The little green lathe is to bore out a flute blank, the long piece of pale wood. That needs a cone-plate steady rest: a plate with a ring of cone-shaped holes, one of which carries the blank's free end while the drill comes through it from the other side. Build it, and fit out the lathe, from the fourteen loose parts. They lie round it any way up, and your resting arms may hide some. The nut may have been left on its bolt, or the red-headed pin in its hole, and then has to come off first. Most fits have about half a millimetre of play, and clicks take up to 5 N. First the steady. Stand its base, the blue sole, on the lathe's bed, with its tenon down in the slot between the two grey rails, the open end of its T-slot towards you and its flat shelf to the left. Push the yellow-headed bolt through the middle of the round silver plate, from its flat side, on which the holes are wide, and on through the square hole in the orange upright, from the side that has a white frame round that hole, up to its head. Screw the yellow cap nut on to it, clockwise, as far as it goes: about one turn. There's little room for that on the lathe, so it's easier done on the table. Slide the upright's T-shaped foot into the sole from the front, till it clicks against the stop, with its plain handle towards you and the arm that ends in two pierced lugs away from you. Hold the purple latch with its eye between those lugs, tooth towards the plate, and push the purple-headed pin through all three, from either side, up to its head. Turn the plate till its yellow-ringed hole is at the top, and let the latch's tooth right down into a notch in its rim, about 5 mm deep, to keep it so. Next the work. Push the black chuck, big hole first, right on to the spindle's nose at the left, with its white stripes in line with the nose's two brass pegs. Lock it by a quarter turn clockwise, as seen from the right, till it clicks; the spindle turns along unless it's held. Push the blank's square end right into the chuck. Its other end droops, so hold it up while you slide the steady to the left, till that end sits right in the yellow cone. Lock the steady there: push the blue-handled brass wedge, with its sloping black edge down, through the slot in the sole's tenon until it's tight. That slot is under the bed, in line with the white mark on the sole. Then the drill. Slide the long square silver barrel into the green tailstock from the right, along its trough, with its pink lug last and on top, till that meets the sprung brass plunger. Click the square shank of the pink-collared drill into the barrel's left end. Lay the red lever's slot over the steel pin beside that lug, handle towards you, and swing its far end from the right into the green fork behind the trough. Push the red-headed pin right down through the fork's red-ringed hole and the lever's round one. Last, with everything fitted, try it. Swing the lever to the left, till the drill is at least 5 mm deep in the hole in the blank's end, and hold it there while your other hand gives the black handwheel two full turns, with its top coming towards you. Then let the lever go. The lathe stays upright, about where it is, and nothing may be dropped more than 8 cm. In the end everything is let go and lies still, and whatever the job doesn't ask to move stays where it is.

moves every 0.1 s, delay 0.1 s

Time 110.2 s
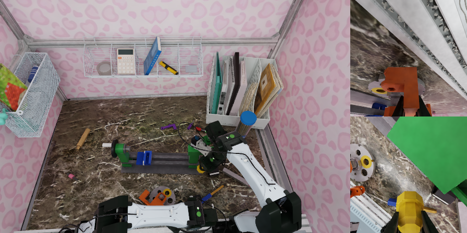C555 R531709328471596500573522565028 L496734288470592524438500421014

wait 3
L500501500
L500502500
L500504500
L500505500
L500505500
L500506500
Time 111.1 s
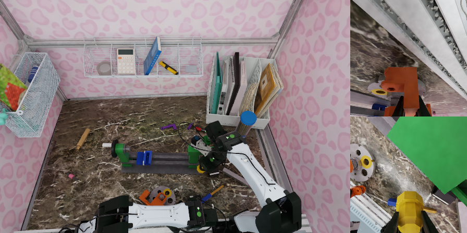C555 R531709328471596500573522565028 L496735288469592524438500422014

L500506500
L500507500
L499507500
L499507500
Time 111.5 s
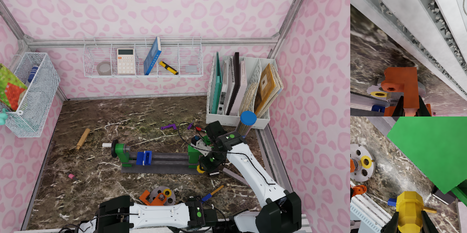C555 R531709328471596500573522565028 L496736288469592524438500422014

L499506500
L500506500
L500506500
L500506500
